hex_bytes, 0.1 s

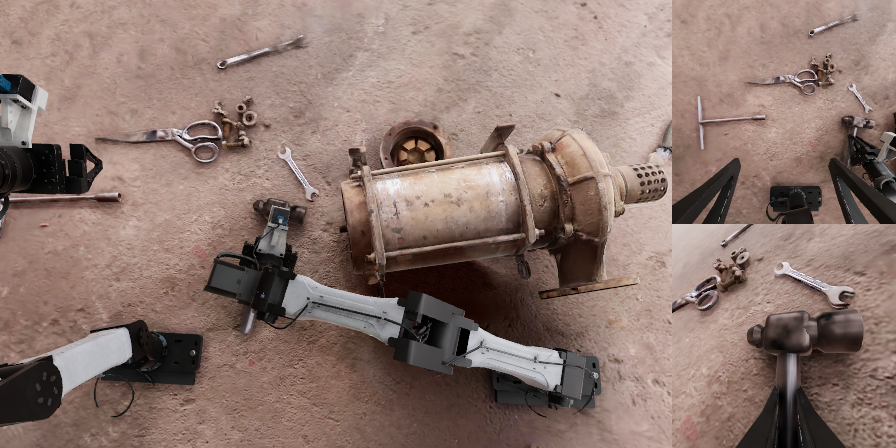R -157 858 185, -11 71 70, 94 30 -16, 17. L -418 586 241, 3 91 42, 100 0 -6, 95. Camera 882, -2 97 24, 100 3 0

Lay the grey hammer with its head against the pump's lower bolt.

7A582078D8577EE7FFFFF800800800800800800000
